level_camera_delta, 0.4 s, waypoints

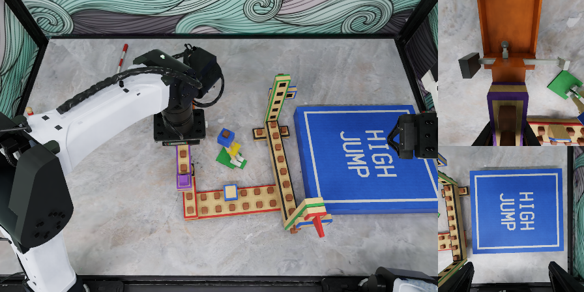R 337 461 247, 0 91 42, 100 0 -1, 82. L -83 609 322, -4 100 7, 100 4 9, 31. Camera 717, 0 89 45, 100 0 0

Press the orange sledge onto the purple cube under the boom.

R500500500500500500501 L505523490491498495487
